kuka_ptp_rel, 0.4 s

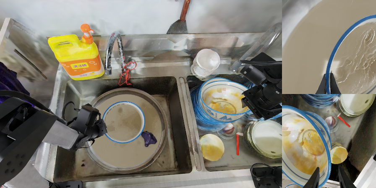R joints 32 90 70 -77 8 101, 221 -291 322, -2 -17 -99, -93 -36 8, 31. L joints -27 111 22 23 7 -46, 238 254 98, 31 -30 -90, 24 -90 38, 4. Camera 64 119 846, 41 -6 -91, -6 -100 4

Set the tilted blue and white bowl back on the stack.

R: PTP_REL {A1 -0.20, A2 -0.03, A3 -2.41, A4 2.57, A5 0.22, A6 -0.10}
R: GRIP(30.4)
L: PTP_REL {A1 -0.07, A2 0.27, A3 0.04, A4 0.19, A5 -0.10, A6 -0.03}
L: GRIP(0.0)
